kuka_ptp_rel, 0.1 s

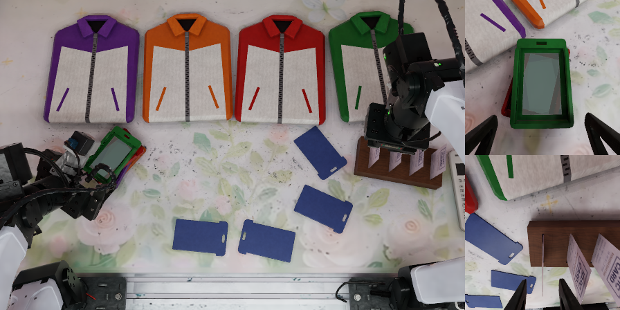R joints 8 92 66 -65 -1 20, 270 -266 97, -1 1 -100, -21 -98 0, 33. L joints 14 56 20 -26 29 41, 222 277 57, 52 -36 -77, -56 -83 0, 91. Camera 1 -2 872, 30 1 -95, 0 -100 -1

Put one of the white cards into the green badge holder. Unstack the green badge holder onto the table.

R: PTP_REL {A1 0.07, A2 -0.02, A3 0.05, A4 0.01, A5 0.00, A6 0.08}
R: GRIP(32.4)
